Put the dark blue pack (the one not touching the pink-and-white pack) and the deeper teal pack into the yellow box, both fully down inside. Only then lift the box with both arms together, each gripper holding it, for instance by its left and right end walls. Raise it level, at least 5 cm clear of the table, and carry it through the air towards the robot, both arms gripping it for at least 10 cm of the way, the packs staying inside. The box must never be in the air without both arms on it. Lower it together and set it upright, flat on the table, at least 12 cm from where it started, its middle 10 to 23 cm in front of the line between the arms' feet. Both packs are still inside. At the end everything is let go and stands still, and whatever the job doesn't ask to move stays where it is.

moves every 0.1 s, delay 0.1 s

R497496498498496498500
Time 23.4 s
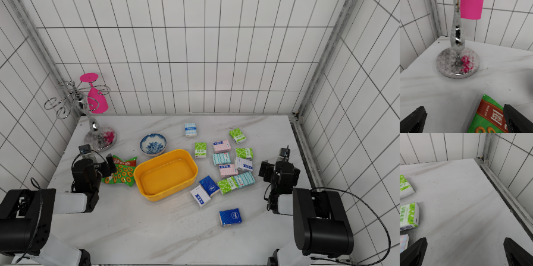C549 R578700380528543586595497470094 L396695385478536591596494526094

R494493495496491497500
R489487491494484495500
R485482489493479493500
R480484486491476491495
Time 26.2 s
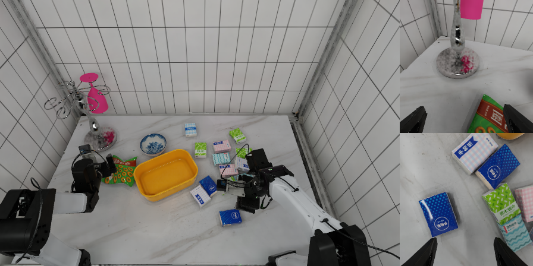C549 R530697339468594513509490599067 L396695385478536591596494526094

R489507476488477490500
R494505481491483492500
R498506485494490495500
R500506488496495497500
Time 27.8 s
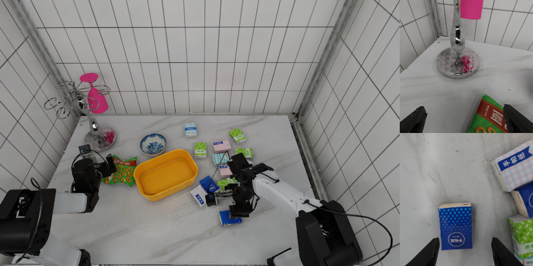C549 R525704334474597500488497599065 L396695385478536591596494526094

R502502492496500499500
R502501493497500499500
R501501495
R500500497
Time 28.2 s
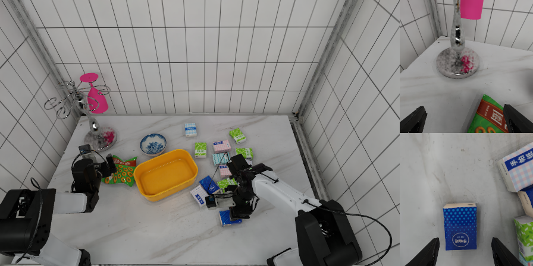C549 R525704333475597497487500599065 L396695385478536591596494526094

hold
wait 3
R504508501500498500500
R509516501500496500500
R509522501501496500500
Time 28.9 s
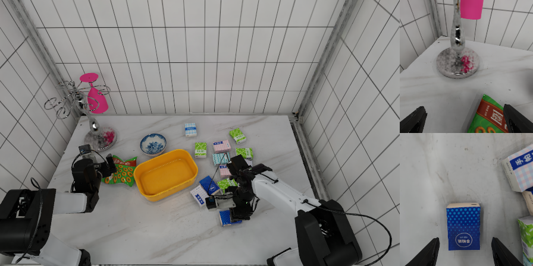C549 R526706331476597494486503599065 L396695385478536591596494526094

R505522504502497501500
R500519508504497502500
R498517511505498503500
R497515509504499502500
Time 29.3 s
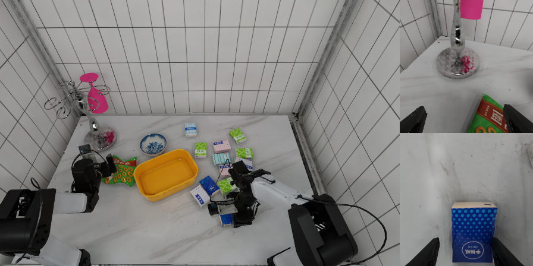C549 R528713330477597493484504599065 L396695385478536591596494526094

R496513506503499502500
R496507506503499502500
R496503507504500502500
R497500507503500502495
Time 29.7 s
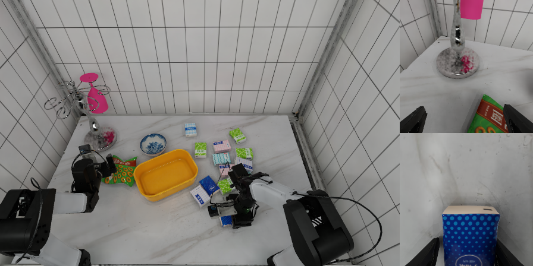C549 R528717330477597493484504599065 L396695385478536591596494526094

R497500506503499502495
R498500505502499502493
R498500505502499502493
R498500504502500501493
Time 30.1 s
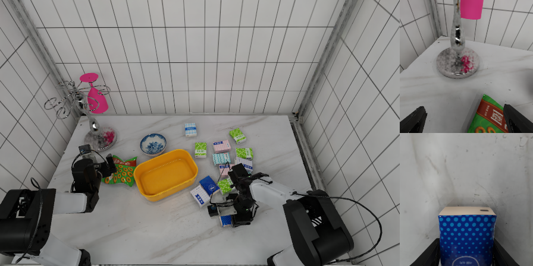C549 R528717331476597494484502599055 L396695385478536591596494526094

R499500502501500501493
R499500501501500501493
R500500500500500500493
R500500500500500500493
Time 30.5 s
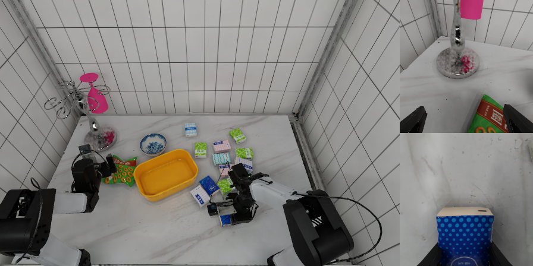C549 R527717331476597495484501599047 L396695385478536591596494526094

R500499500500500500493
R500499500500500500493
R500499500500500500495
R500499500500500500495
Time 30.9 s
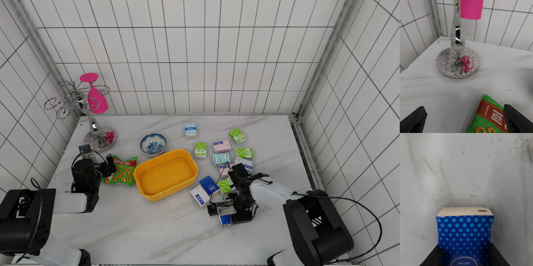C549 R527717331476597495484501599045 L396695385478536591596494526094

R500490500500500500506
R500480500
R498467502
R495455505
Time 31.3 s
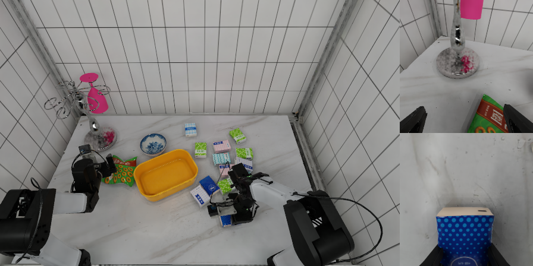C549 R528714331476597494484502599045 L396695385478536591596494526094

R491446507
R490443504
R491451500
R494459496497501499500
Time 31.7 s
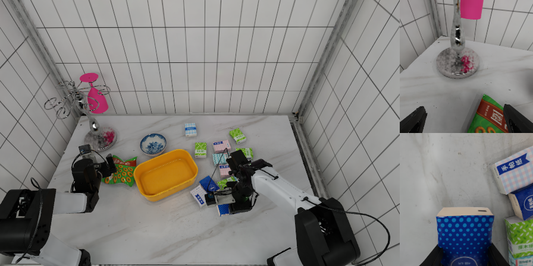C549 R523698336474597498482497598045 L396695385478536591596494526094

R499476492496501498500
R501486492496502498500
R501492494498502499500
R500493497
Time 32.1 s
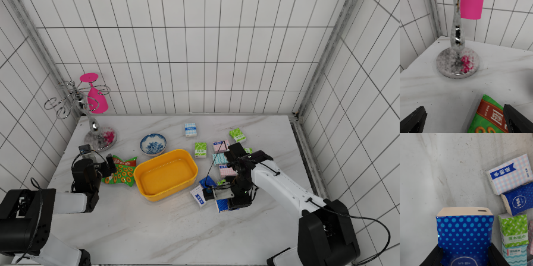C549 R524694335476597495483501598045 L396695385478536591596494526094

R499493499
R498493500
R498493500
R499493501
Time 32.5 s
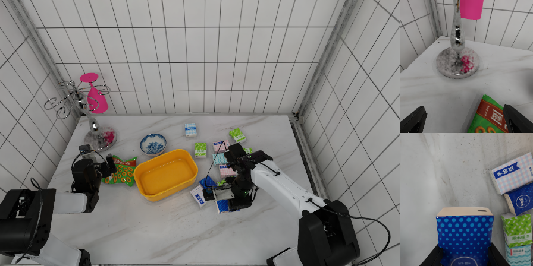C549 R523693334476597494483502599045 L396695385478536591596494526094

R500496501
hold
hold
hold
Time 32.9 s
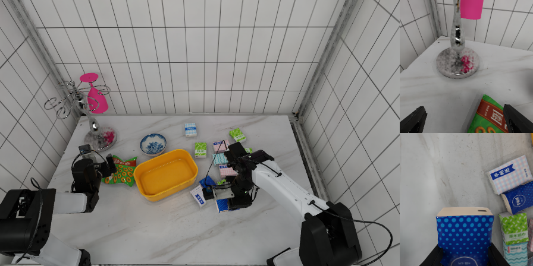C549 R523692334475597496484500599045 L396695385478536591596494526094

hold
R491500506500504500500
R482500510500509501500
R470500517500516502500
R463503523500521502500
R469504522500520502500
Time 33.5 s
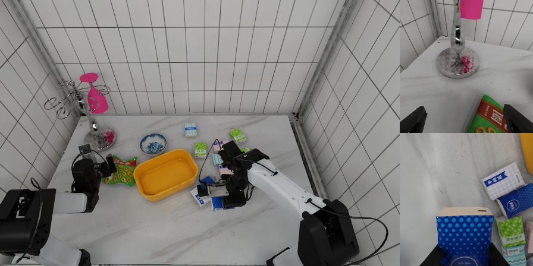C549 R517691336474597497491501600045 L396695385478536591596494526094

R468504525501522502500
R466503527501524502500
R470503524501521501500
R467503527502522502500
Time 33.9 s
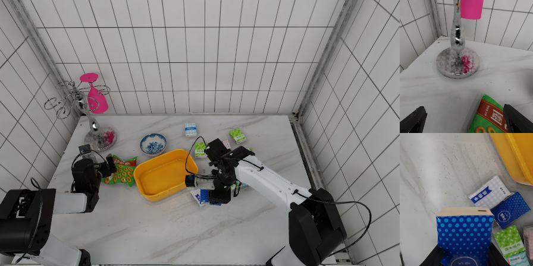C549 R506691341472596501512503599045 L396695385478536591596494526094

R466504528502524502500
R470503526503521501500
R467504527503522502500
R465503528503524502500
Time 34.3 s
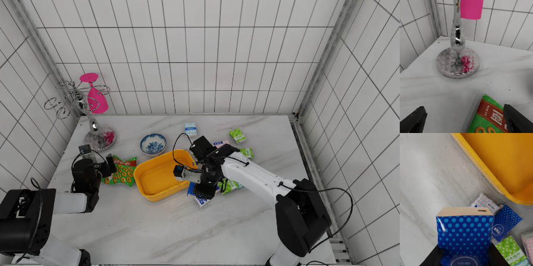C549 R497691346472596506531503595045 L396695385478536591596494526094

R470503526503521502500
R466504528503522502500
R465504529503524502500
R469504527503520502500
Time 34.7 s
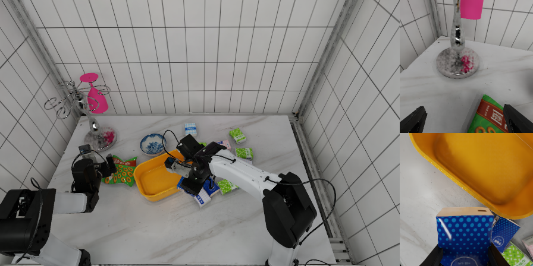C549 R486691351473595512549503587045 L396695385478536591596494526094

R467504527503521502500
R467504527503523502500
R471504526503521501500
R469506525502522501500
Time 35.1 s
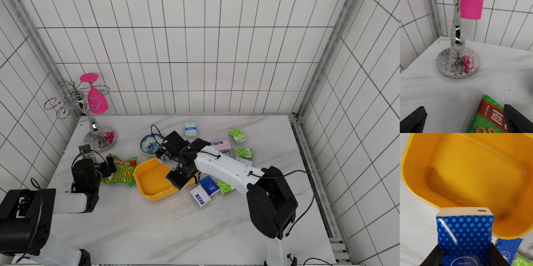C549 R475690357472594518564504577045 L396695385478536591596494526094

R469508525502524501500
R473508524502521500500
R472511523502522500500
R471514524501524500500
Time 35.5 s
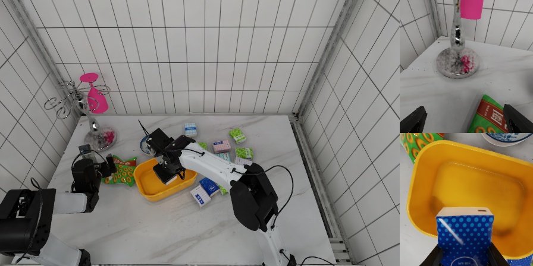C549 R465690363474594523577505564045 L396695385478536591596494526094

R477514522501521499500
R482528518500518497500
R490540514498515494500
R493539513499512493500
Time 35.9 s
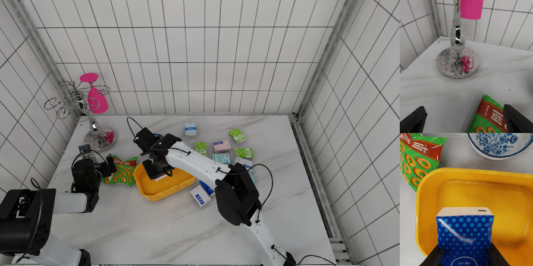C549 R457694367478594526586507550045 L396695385478536591596494526094

R497545510498508492500
R501548507498505491500
R501537506499503493500
R501536507500502493500
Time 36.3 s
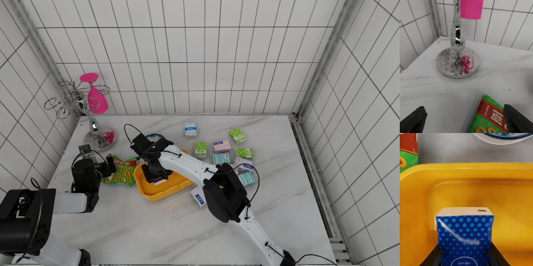C549 R456706368485596522589504545045 L396695385478536591596494526094

R501534507500501493500
R500529507501501495500
R501528506501501496500
R502521506502501497521
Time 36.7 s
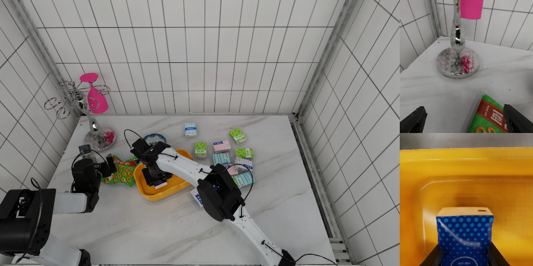C549 R456712368488597520590502544045 L396695385478536591596494526094

R502518506503501497521
R502517506503501497513
R502518505502501497500
R503518505502501497500
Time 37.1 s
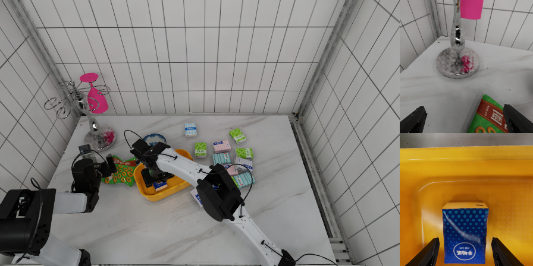C549 R456712368488597520590502544065 L396695385478536591596494526094

R503518505502501497500
R503502504504501499500
R502483503505501501500
R504453505508500506500
